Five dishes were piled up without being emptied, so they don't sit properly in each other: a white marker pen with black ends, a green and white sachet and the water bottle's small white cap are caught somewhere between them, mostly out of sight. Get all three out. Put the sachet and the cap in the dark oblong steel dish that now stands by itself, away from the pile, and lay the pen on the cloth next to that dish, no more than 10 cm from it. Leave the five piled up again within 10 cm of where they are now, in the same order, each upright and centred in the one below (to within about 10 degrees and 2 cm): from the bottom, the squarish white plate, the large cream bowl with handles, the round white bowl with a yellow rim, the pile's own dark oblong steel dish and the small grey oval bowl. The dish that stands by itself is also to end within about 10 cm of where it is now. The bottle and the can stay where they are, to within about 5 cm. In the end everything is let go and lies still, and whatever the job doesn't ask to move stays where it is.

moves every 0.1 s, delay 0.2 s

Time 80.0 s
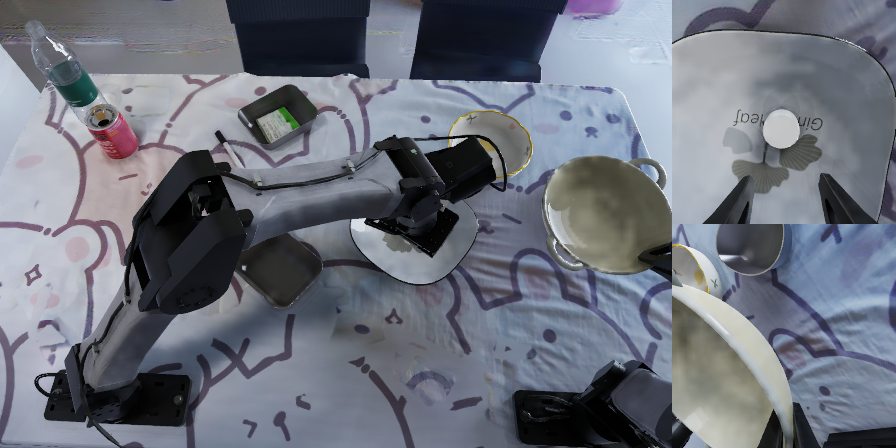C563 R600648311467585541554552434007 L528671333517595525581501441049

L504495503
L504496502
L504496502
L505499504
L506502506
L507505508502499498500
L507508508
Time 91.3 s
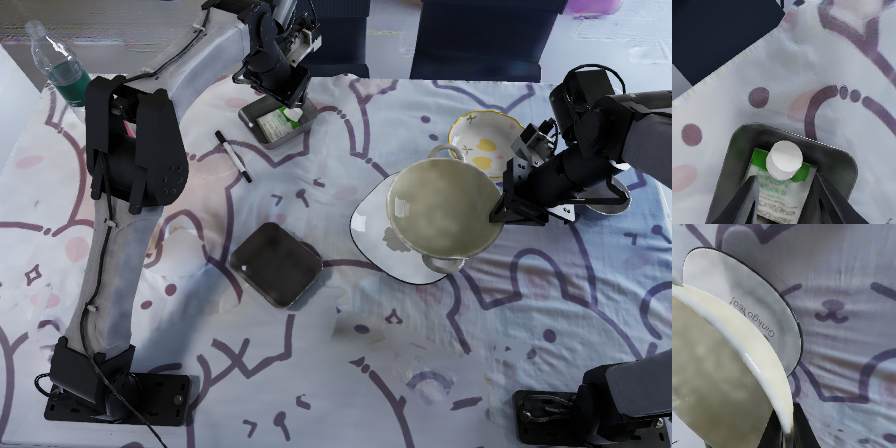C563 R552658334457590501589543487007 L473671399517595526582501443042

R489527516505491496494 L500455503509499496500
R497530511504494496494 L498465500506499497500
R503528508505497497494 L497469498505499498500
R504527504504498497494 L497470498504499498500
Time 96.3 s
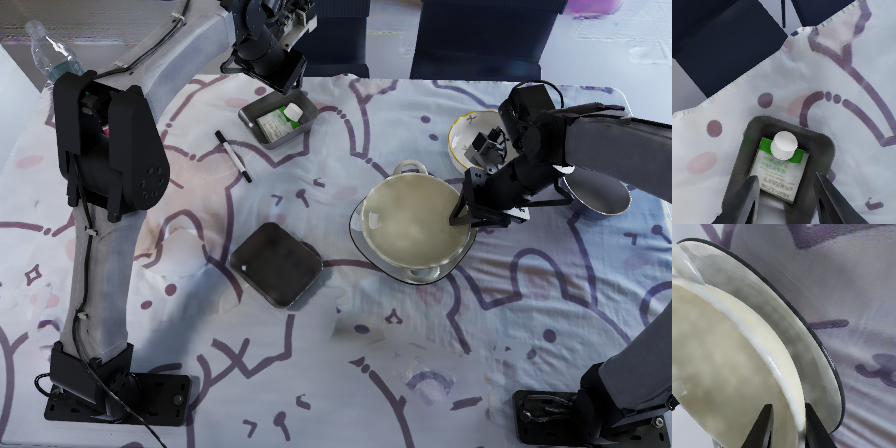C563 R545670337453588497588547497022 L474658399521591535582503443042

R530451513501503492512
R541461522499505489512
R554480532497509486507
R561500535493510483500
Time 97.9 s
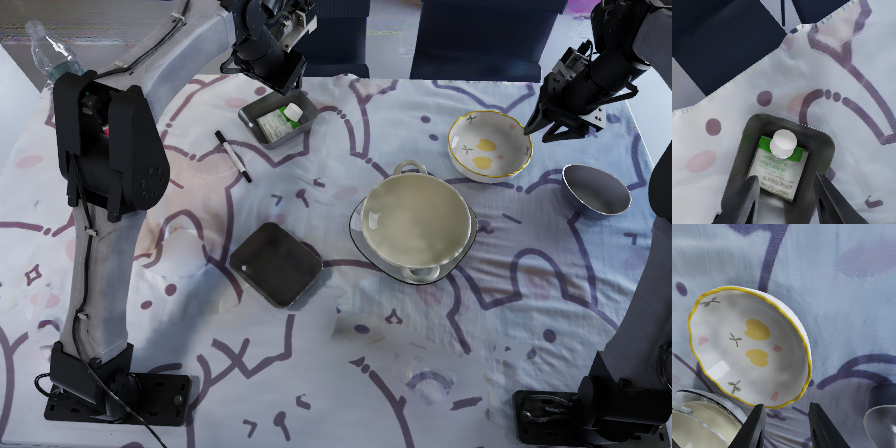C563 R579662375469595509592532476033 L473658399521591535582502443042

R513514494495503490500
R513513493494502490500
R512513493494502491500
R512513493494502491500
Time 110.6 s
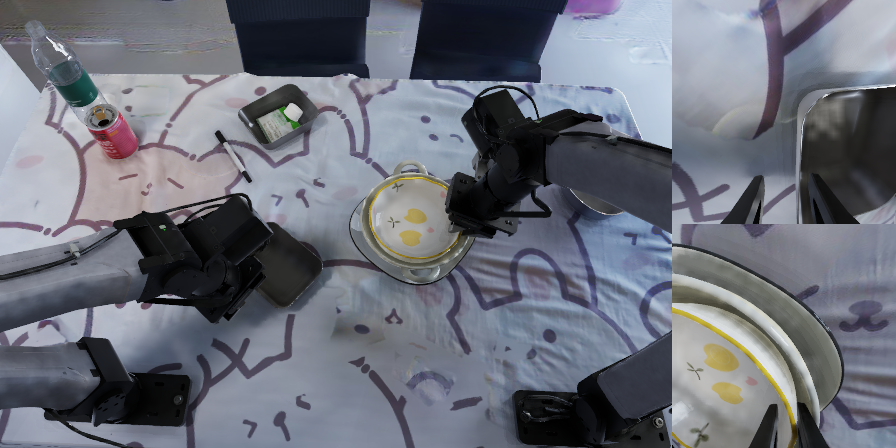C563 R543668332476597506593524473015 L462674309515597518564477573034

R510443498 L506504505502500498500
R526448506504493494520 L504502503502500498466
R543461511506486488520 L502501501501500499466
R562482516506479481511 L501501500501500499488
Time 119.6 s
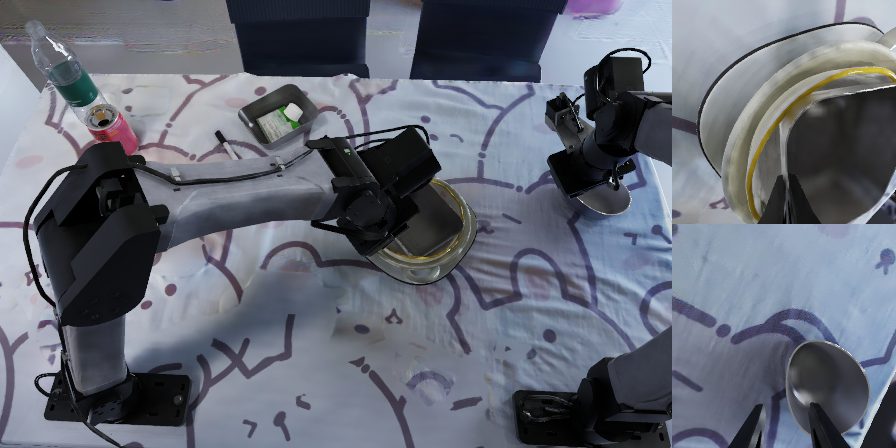C563 R592666355516594529593476527034 L517666331529593520577464552003

R504537499497501499500 L504504500
R503530496497501499500 L503506499499500500514
R503525495497501499500 L501508498498500501513
R502522494496501499466 L501507498499500501509
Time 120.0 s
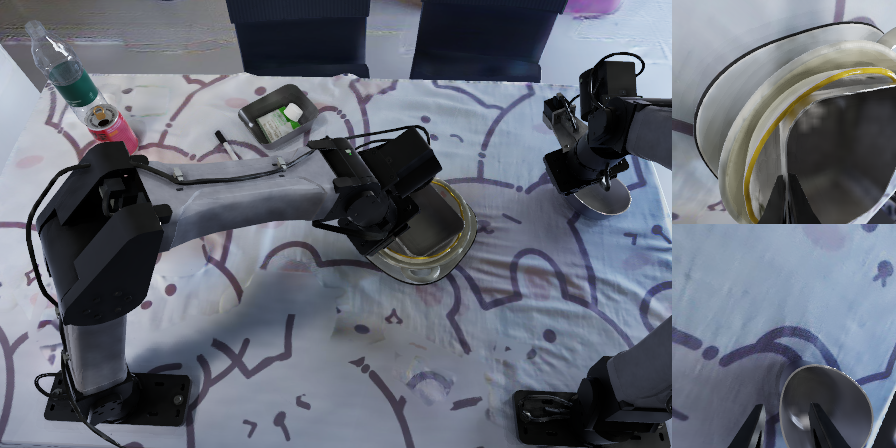C563 R593671357517594530593475526034 L517666331529593520577464552005

R501522492495500500466 L501502499
R501522491495500500487 L498485496
R501522491494500500500 L494472494
R501522491494500500500 L491455492
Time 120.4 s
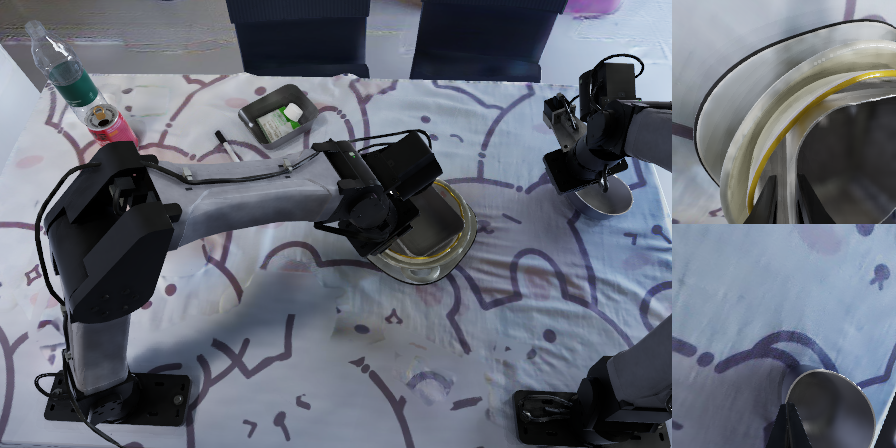C563 R593671358518593532593474525000 L517668331528594519578466553015

R500522490494500500500 L489439491
R500521490495500500500 L471438481501508500500
R500522490494500500500 L453445471503515502500
R498506492496500500500 L433464460502521507540
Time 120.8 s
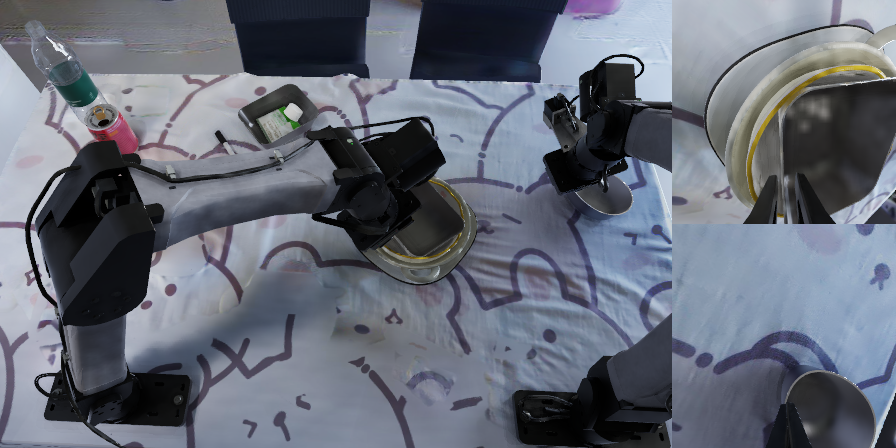C563 R593671358518593532593474525000 L517657330529593520578464551015

R496490493497500500500 L423482454502525510540
R492475492 L425492455501526511540
R489459492 L429495456501526511538
R486448491 L432494457501526510527
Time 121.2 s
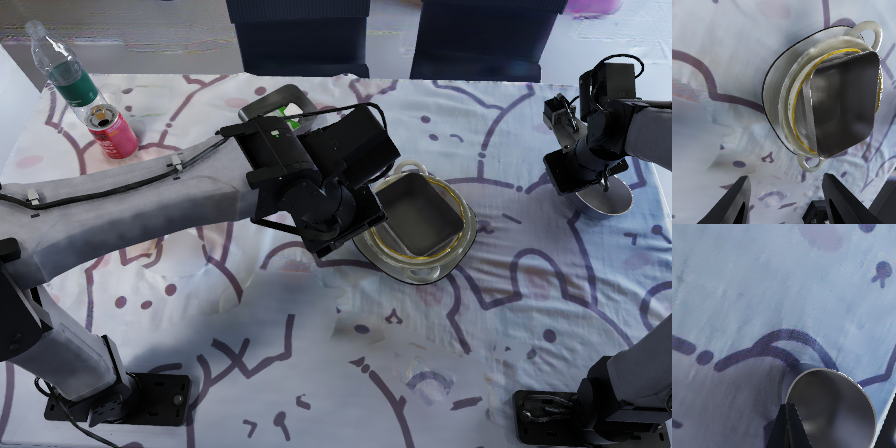C563 R593670358518594530593474525000 L500647321528594520587466535059

R483448487 L432495458502526509509
R489479483494502500500 L450499468500519507500
R495508482490502500500 L469502479498512506500
R500523482489502500500 L485505488497506504500
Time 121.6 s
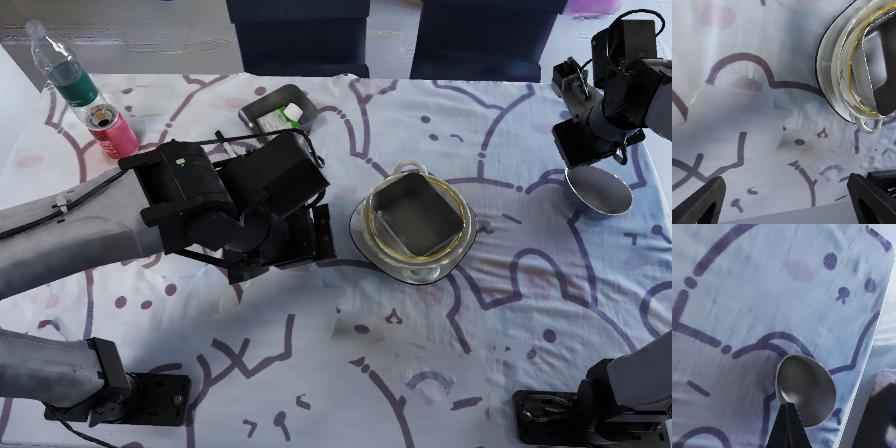C563 R589650359517592536593472525000 L479643308525595518596473509091

R500522486491502500500 L489507490496503503500
R499521489492501500500 L490506491496502502500
R498521489492501500500 L491506491496501502500
R498521489492501500500 L491506491496501502500
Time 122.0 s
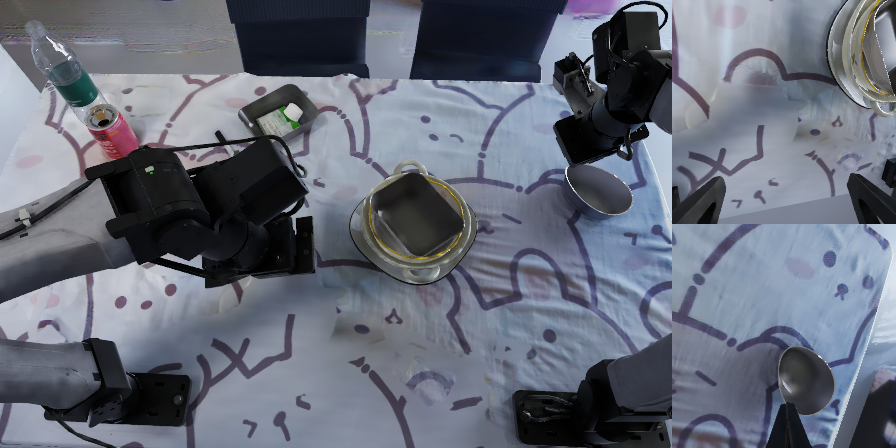C563 R589651358518593534593473525000 L478643307524595518597475504091

R499521489492501500500 L491506491496500502500
R499521490493501500500 L491506491496500502500
R499521490493501500500 L492506492496500502500
R498521490493501500500 L492506492496500502500
R498521490493501500500 L492506492496500502500
R498521490493501500500 L492506492496500502500
R499521490493501500500 L492506492496500502500
R499521490493501500500 L492506492496500501500
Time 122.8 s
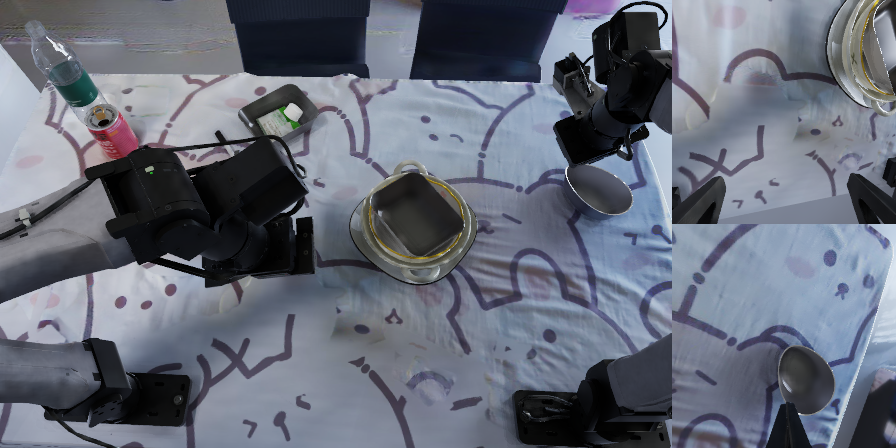C563 R589651358518593533593473526000 L478643307524595518597475503091

R499519491493501500500 L494504494
R499517493494501500500 L497500496
R499516493494501500500 L498497498
R499516493494501500500 L498497499
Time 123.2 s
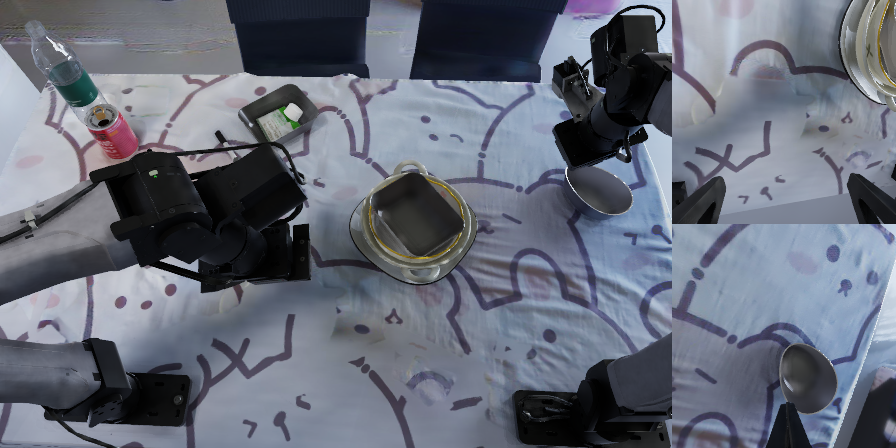C563 R589652357518593532593473526000 L476645305522597515597478504091

R499515493494501500500 L498497499
R499515493494501500500 L498497499
R499515493495501500500 L498497499
R499514493495501500500 L498497499
R499514493495501500500 L499497499
R499514493495501500500 L499498500
R499514493495501500500
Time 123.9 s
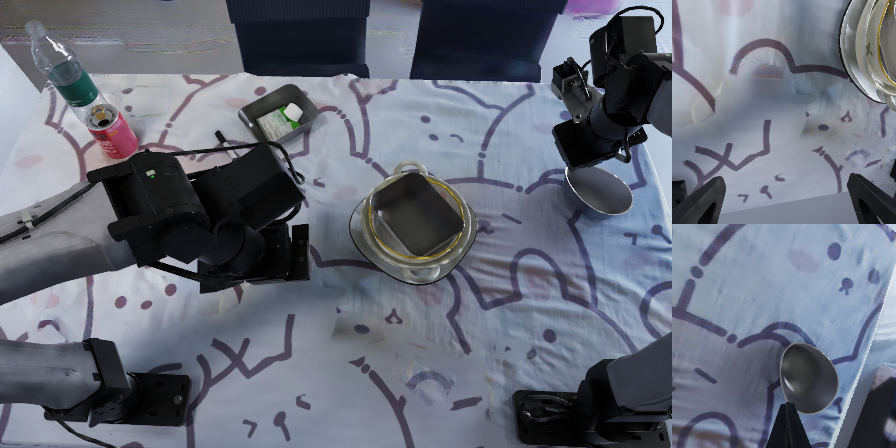C563 R589652357518593531593474526000 L476645305523596514597477504091

R499514493495501500500
R499513494495501500500
R499510495496500500500
R499505497
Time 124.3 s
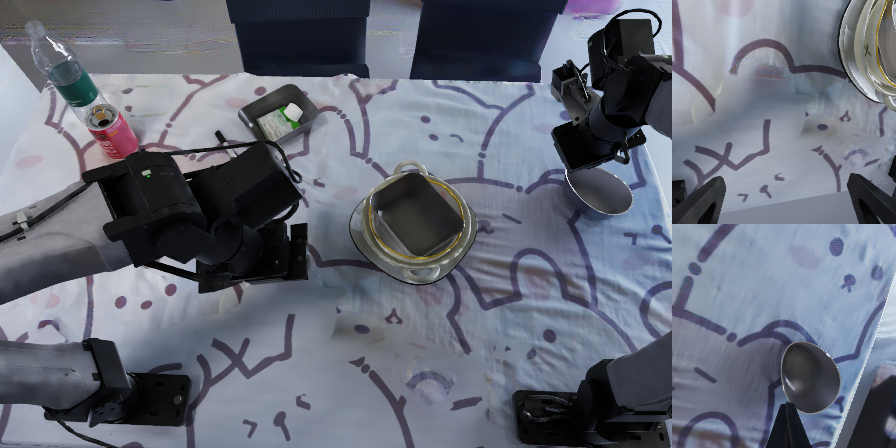C563 R589654356518594529593474525000 L476645305523596514597476504091

R499502498
R499502498
R499502498
R504502493498491499534
R508503487497482497534
R513502481496470495522
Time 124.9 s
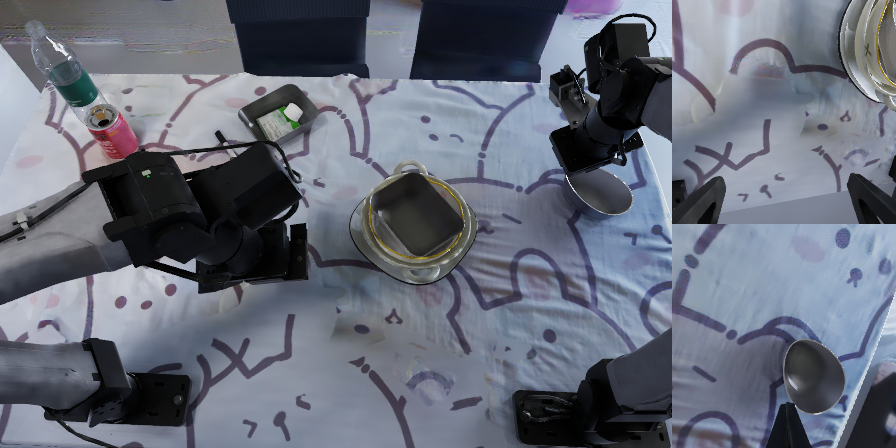C563 R589655355518594528593474526006 L476645305523596514597476504091

R517494482499462495500
R518486486502455495500
R516485488502451496500
R514489488501449495500
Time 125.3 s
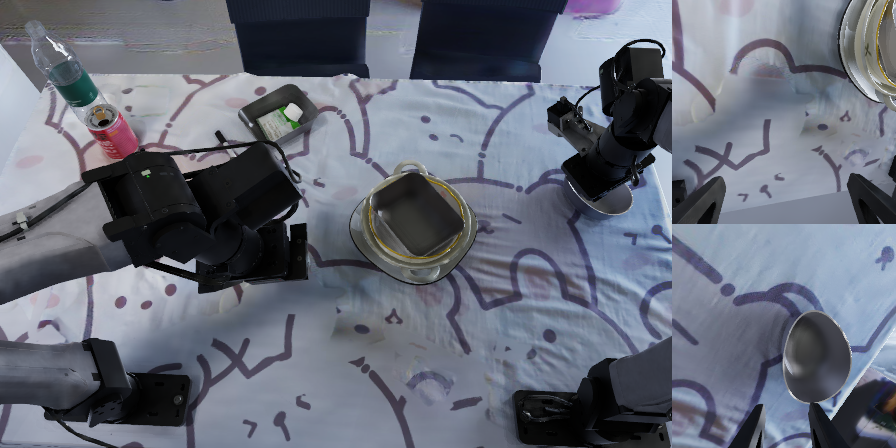C563 R595660347518596521583474549033 L476645305523596514597476504091

R513492486500448495500
R511494486501449496500
R511494487501450496500
R507502494502457497500
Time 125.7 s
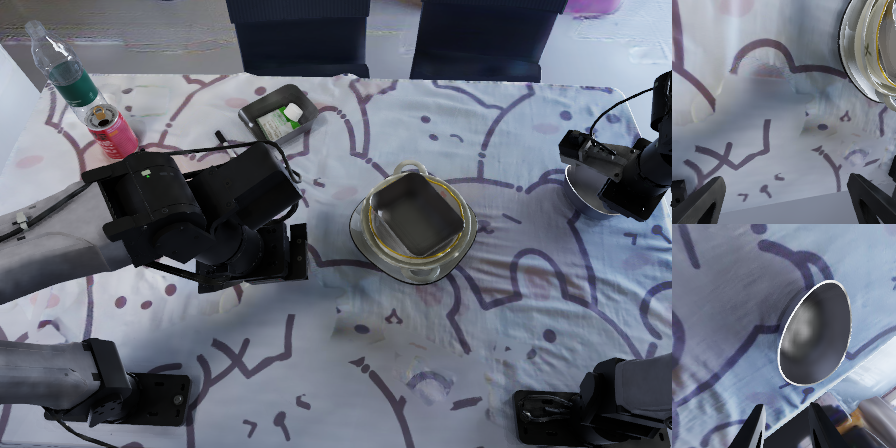C563 R603659340512597523555474579033 L476645305523596514597476504091

R503510499502464498500
R498514505504475499500
R497514511505483501500
R497512513505490501500
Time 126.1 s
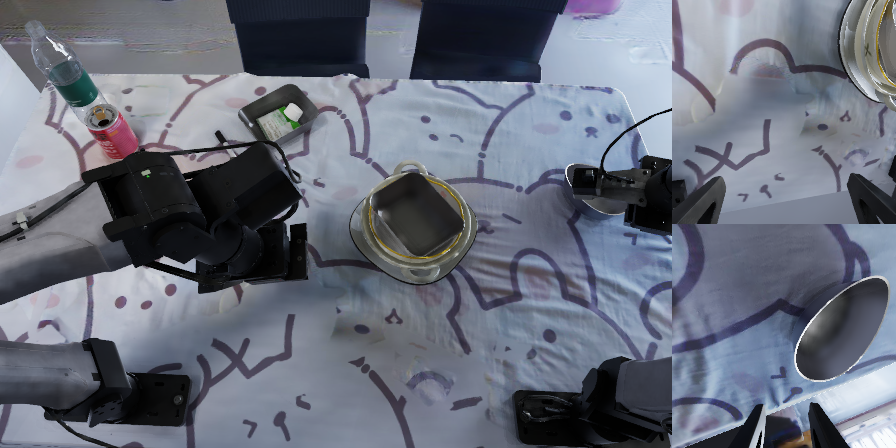C563 R607662336507597523521476595033 L476645305523596514597476504091

R497510513505493502500
R497505511505495502500
R497501509504496503500
R496499508504496503500
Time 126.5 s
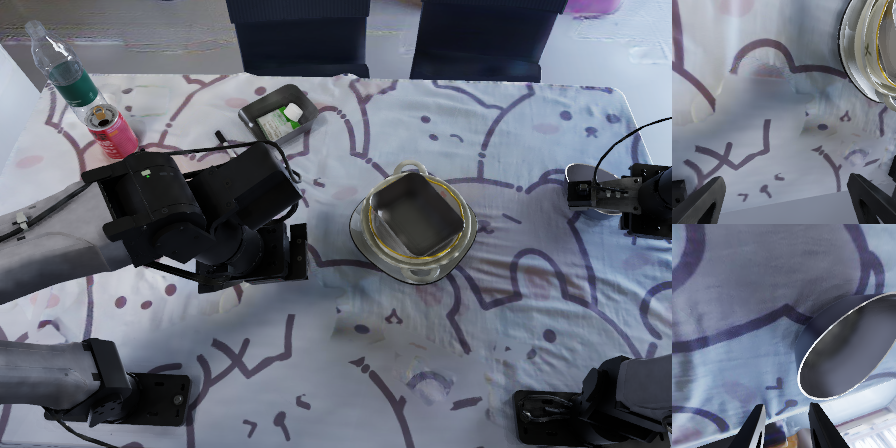C563 R608667337507597524515475596033 L476645305523596514597476504091

R496499506503496503500
R496499506504497503500
R496499506503497503500
R496499506503497503500
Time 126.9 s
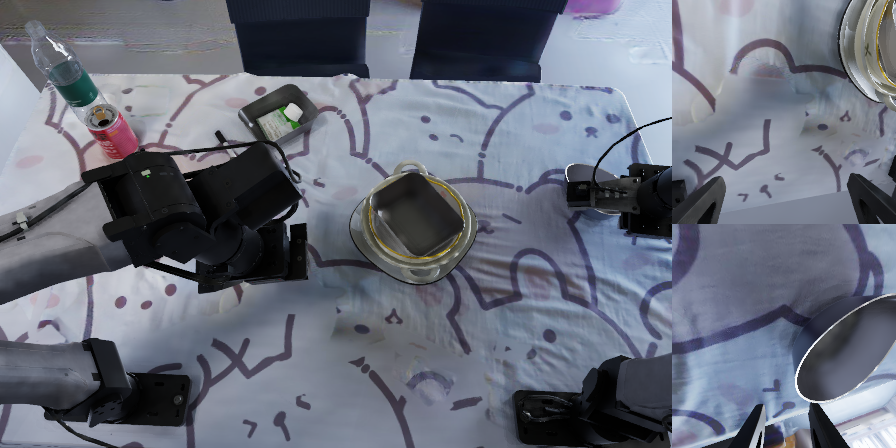C563 R608667338507597524514475596033 L476645305523596514597476504091

R495499505503497503500
R496499505503497503500
R496499505503497503500
R496498505503497503500
R495499505503497503500
R496499505503497503500
R496499505503497503500
R495499505503497503500
R495499505503497503500
R496499505503497503500
R496499505503497503500
R495499505503497503500
R495499505503497503500
R495499505503497503500
R495499505503497503500
R495499505503497503500
R496499504503497503500
R497499503502498502500
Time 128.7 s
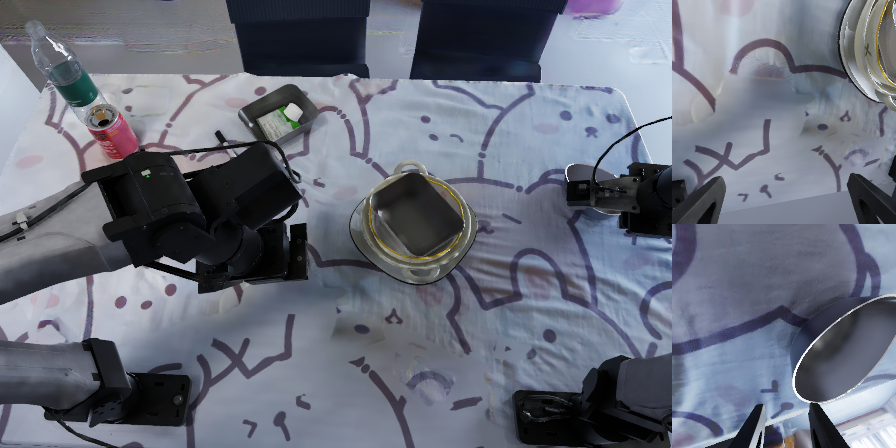C563 R607667338506597525514474596033 L476645305523596514597476504091

hold
hold
hold
hold
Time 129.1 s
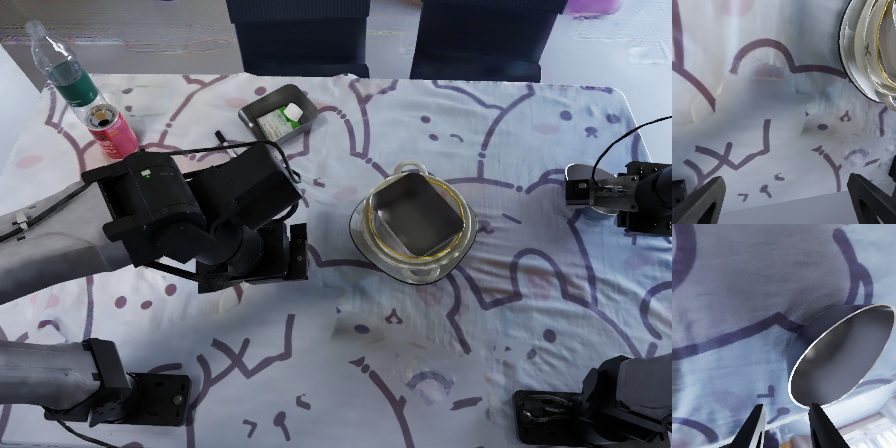C563 R606667339504596527513473595033 L476645305523596514597476504091

R502507502
R503515505
R503522507
R503524508501499500500
R503519509
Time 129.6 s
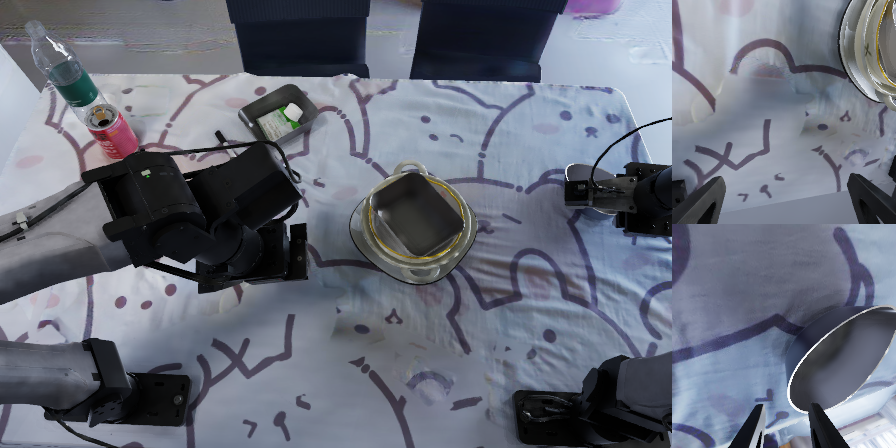C563 R607670340503596527512473596033 L476645305523596514597476504091

R503514509
R503509507
R502508504501500500500
R501506502
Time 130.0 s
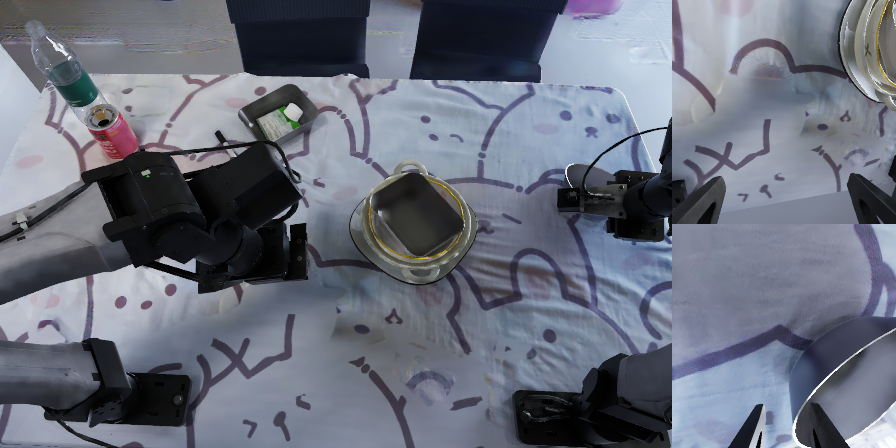C563 R607676342503596528512472595033 L476645305523596514597476504091

R501505501
R501503500499500500467
R500503499499500500467
R500503499499500500487
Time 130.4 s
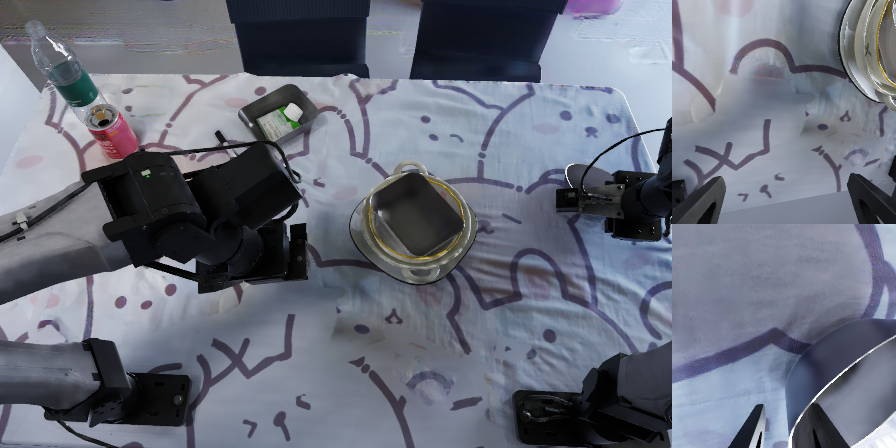C563 R607677342503596528511472595014 L476645305523596514597476504091

R500503498
R500503498
R500503498
R500503498
R500503498
R499486501500501500496
R498468504503501499496
R496452503503501498496
R496437502504502496496
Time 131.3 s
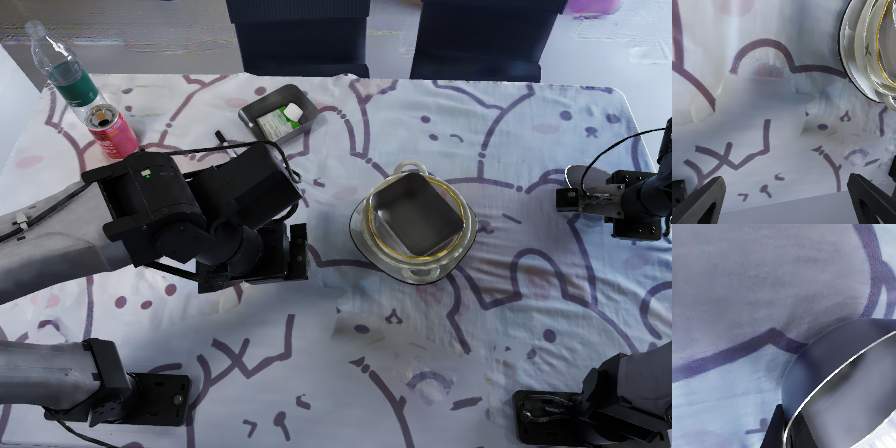C563 R607677342503596528511472595005 L476645305523596514597476504091

R492428502504502496496
R488429497502502496496
R489458492498502499496
R493486490496502502496
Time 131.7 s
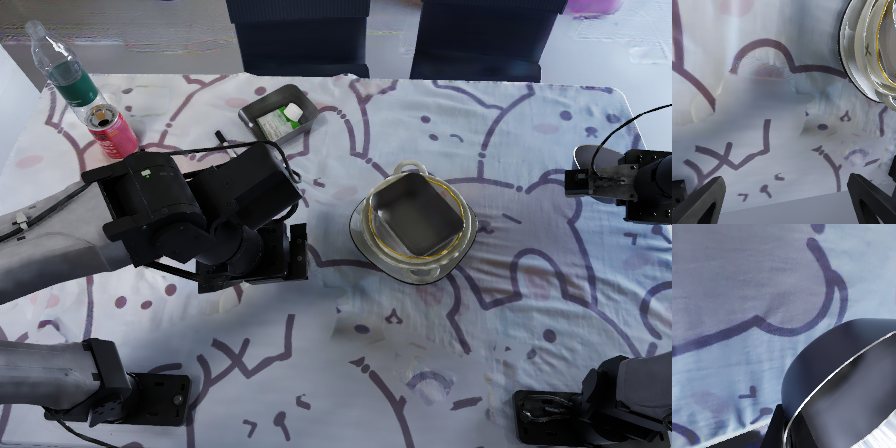C563 R605659344504595532509467594005 L476645305523596514597476504091

R498499490496503502496
R499498494497503501496
R499498496
R499497498
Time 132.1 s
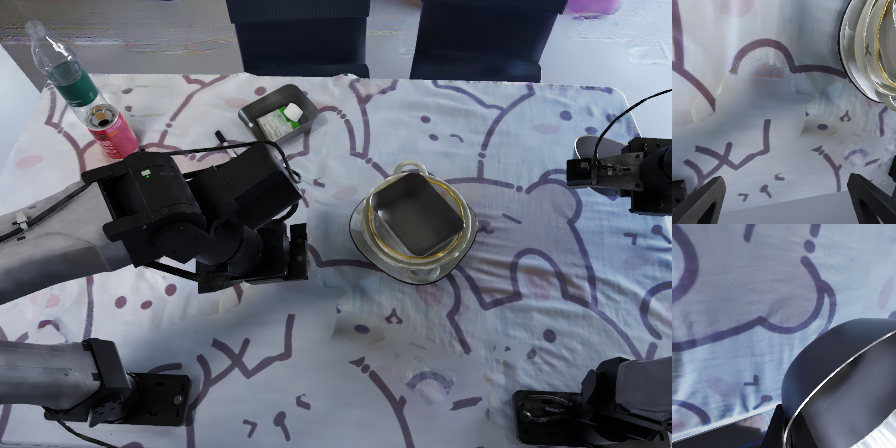C563 R603656342503595530509470595005 L476645305523596514597476504091

R500497498
R500497498
R500496499
R500496499
R500496499
R500496499
R500496499
R500496499
R500495501
R501495501
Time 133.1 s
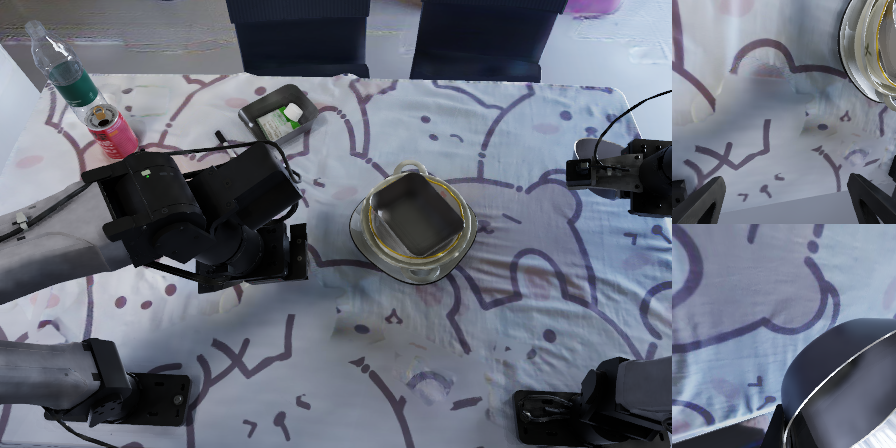C563 R603657341503596528511472595005 L476645305523596514597476504091

R501495501
R502495502
R501495502
R501495502
R501495502
R502495502
R502495502
R502495502
R502495502
R502495502
R502495502
R483494496500501499496
R464494490499502500496
R445489486499503500496
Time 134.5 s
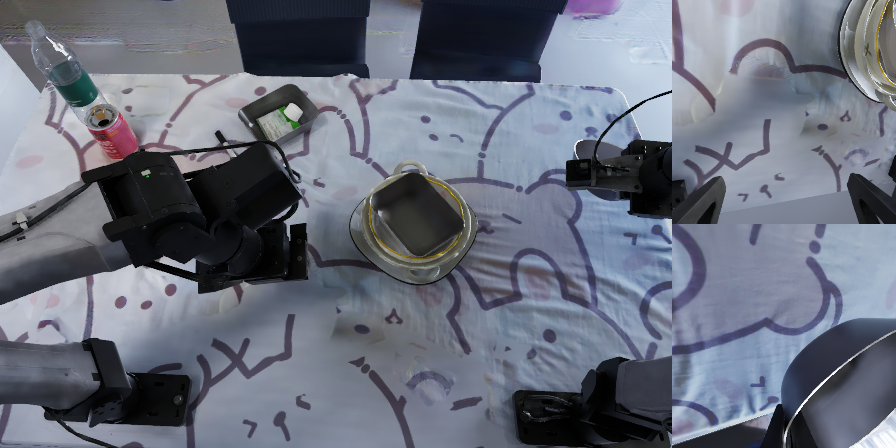C563 R602657341503596527512473595005 L476645305523596514597476504091

R438485480500506500496
R438483479500509499496
R440482481501512499496
R442488481499513499496
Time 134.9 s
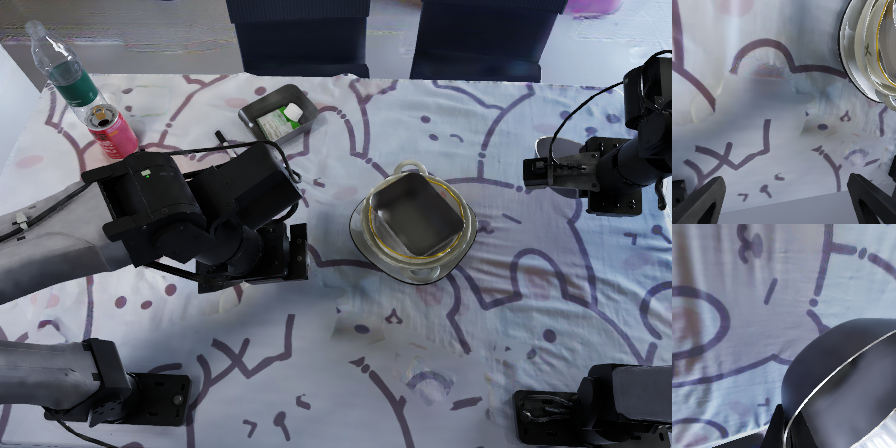C563 R584653339501596528509472596005 L476645305523596514597476504091

R443490484499514498496
R443490487500514498496
R442493487500514498496
R443497487501515498496
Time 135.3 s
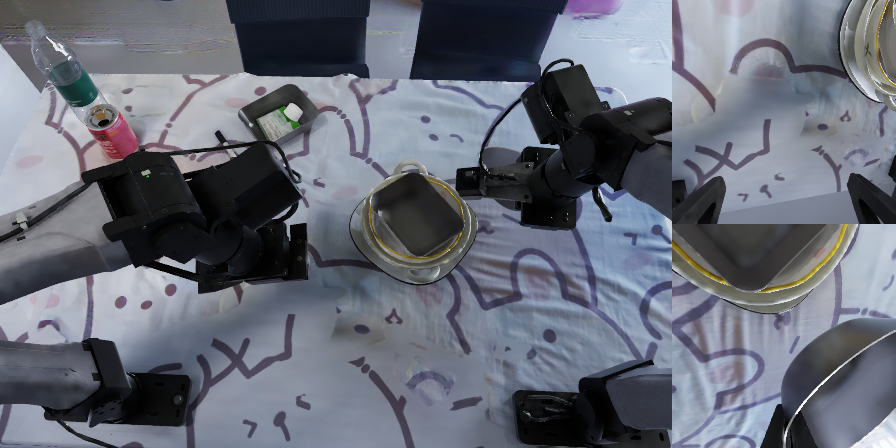C563 R557649332502597526512474596005 L476645305523596514597476504091

R443498487502515498496
R447501489503514498496
R451504491503513498496
R468516496503511498496
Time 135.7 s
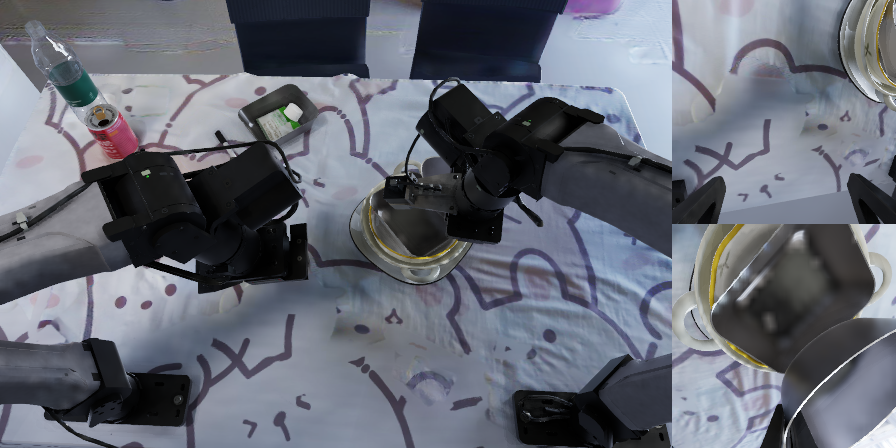C563 R535649326503597524518476595005 L476645305523596514597476504091

R482527500504510499496
R495532503504507499496
R500535505504505499496
R501531506504503499496
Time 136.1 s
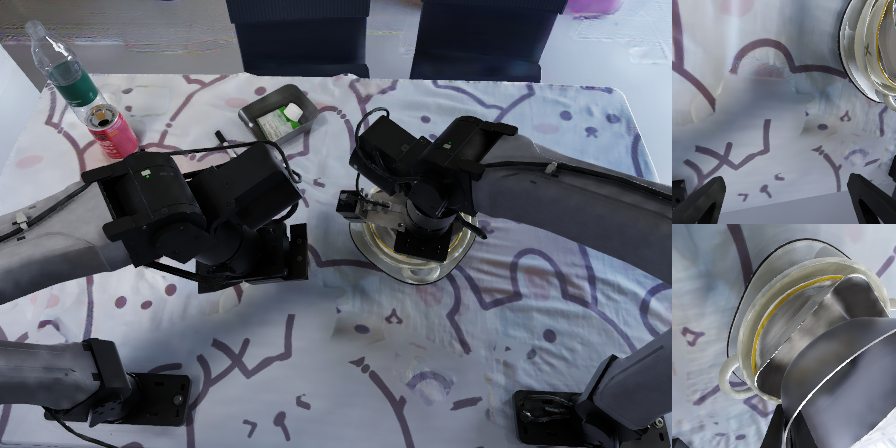C563 R526655323506597523525476594005 L476645305523596514597476504091

R500525506504502500496
R500520506505501500496
R500518506504501500496
R501507507504500500496
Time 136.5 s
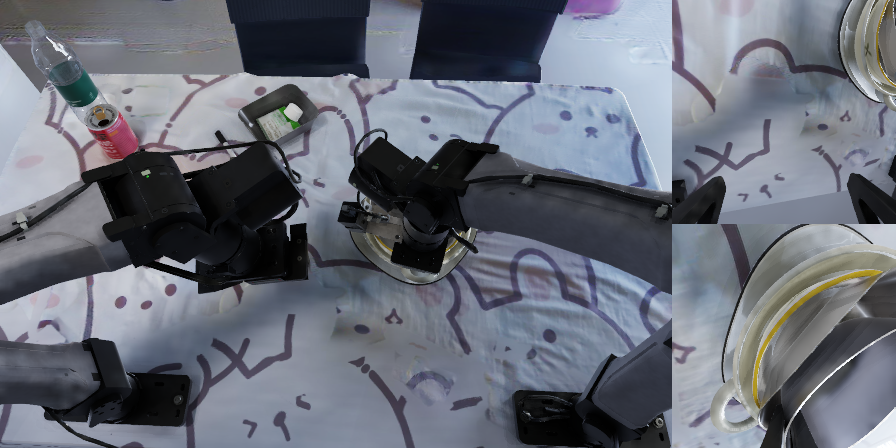C563 R526663323506597523527476593005 L476645305523596514597476504091

R502497507504500500496
R502496506504500500496
R502496505503500500496
R502496505503499500496
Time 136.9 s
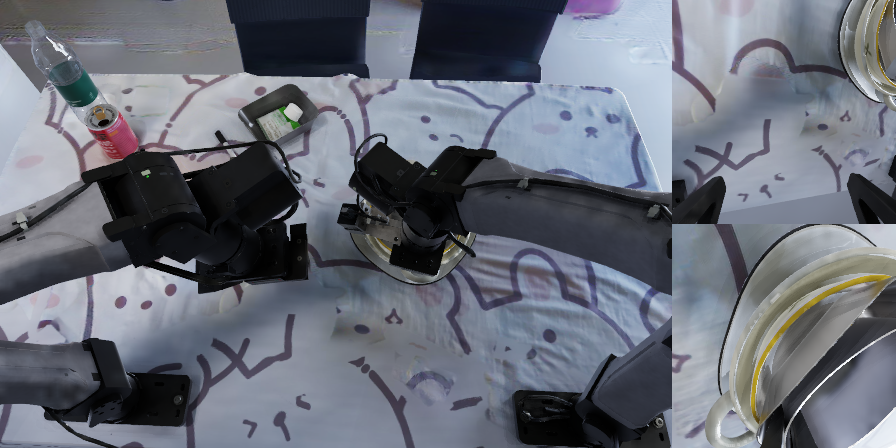C563 R526664323506597524527475593005 L476645305523596514597476504091

R502496505503499500496
R502496505503500500496
R502496505503500500496
R502496505504500500496
R501496505504499500496
R501496505503499500496
R502496505503500500496
R502496505503499500496
R501496505503499500496
R501496505504499500496
R501496505503500500496
R502496505503500500496
R502496505503499500496
R501496505504499500496
R501496505504499500496
R502496505503500500496
R502496505503500500496
R502496505503499500496
R501496505504499500496
R501496505504499500496
R502496505503499500496
R502496505503499500496
R502497504503499500514
R503498503502499500507
R503498503502499500505
R501498501
R500485497
R499473494
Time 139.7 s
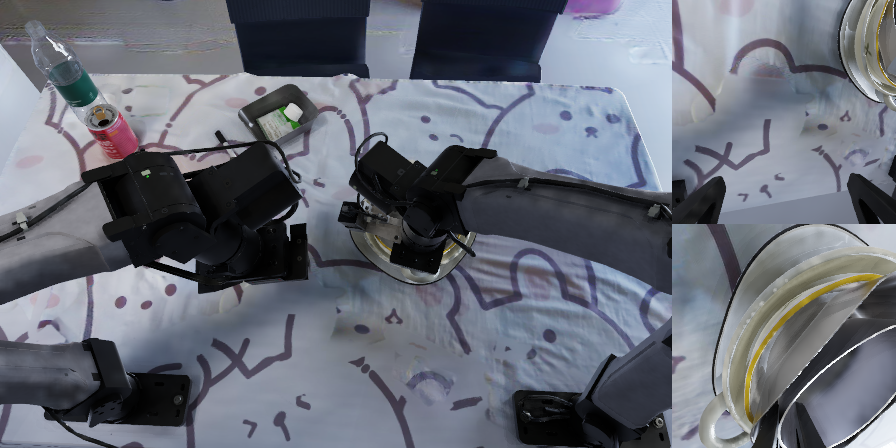C563 R526664324507596525528474592012 L476645305523596514597476504091

R499457492
R499445492
R518444489502500501540
R539450485501500500540
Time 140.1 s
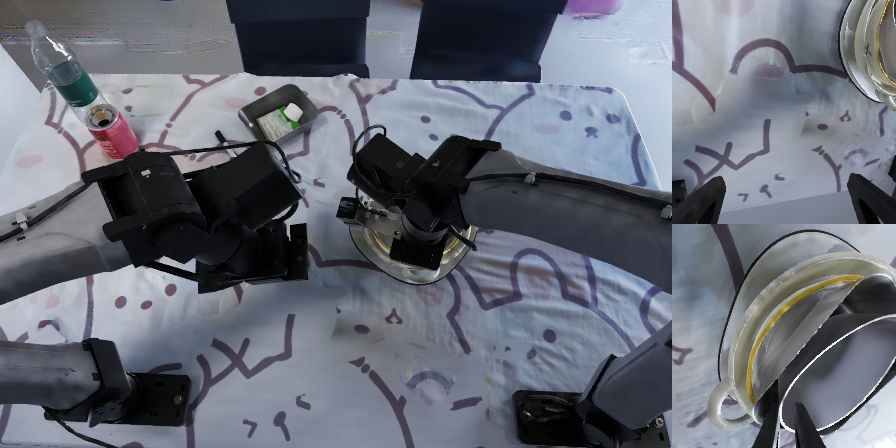C563 R525655324505596526527473592012 L476645305523596514597476504091

R559463481499500498540
R568473483499499497540
R570486481498498496532
R566492479497496495512
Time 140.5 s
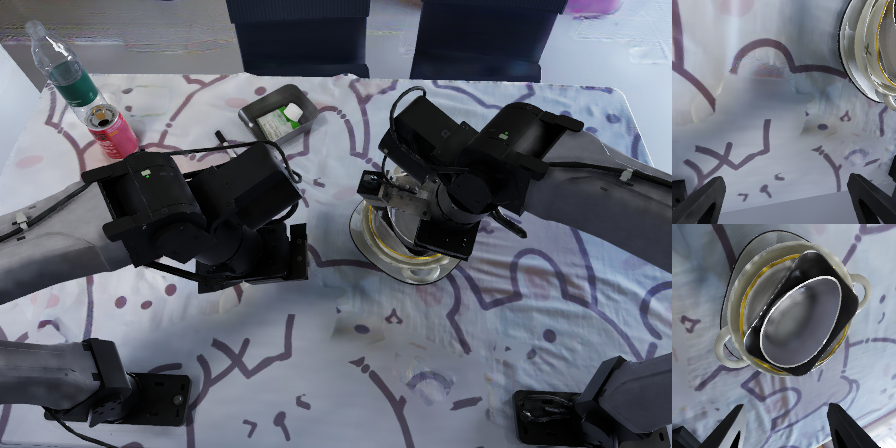C563 R537640322502595531532470590080 L476645305523596514597476504091

R543497483496495496500
R522501487497494497500
R507506491496493497500
R503507493497495498500
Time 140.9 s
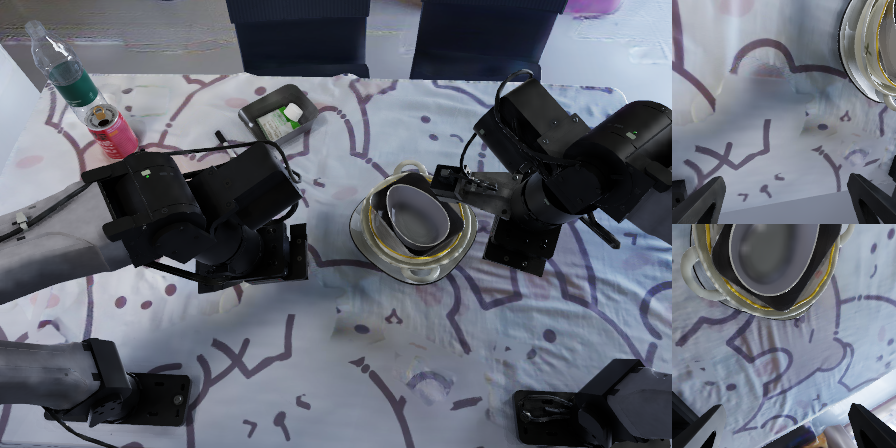C563 R553636319505595530533470590091 L476645305523596514597476504091

R502506494498496499500
R502506494498497499500
R502506495498497499500
R502505495498497499500
